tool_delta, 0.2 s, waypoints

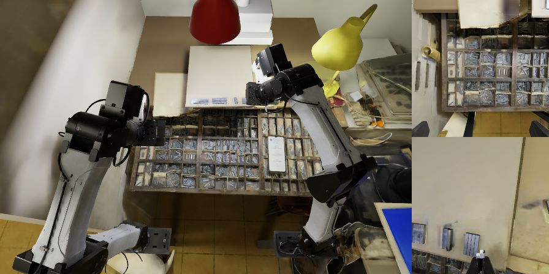R 149 590 447, -24 87 44, 97 22 9, 6. L -177 535 288, 2 88 48, 100 -1 -3, 95. Camera 865, -1 89 45, 100 1 0

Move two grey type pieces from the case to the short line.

R498501511499498501495 L500500500
